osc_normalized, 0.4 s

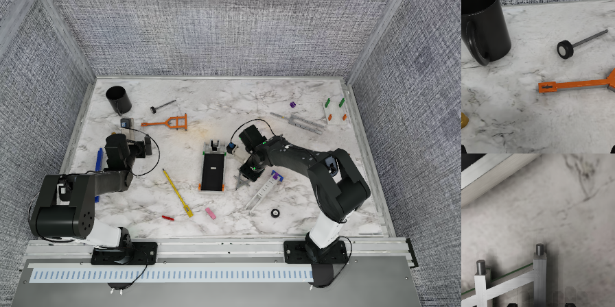R 278 -97 21, 15 21 -97, 82 -57 0, 31. L 390 315 83, 90 7 -44, 4 -100 -9, 92. Camera -144 -15 923, 48 -2 -87, -1 -100 2

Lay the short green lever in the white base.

[0.003, 0.003, -0.002, 0.000, 0.000, 0.000, 0.35, 0.000, 0.000, 0.000, 0.000, 0.000, 0.000, -1.00]
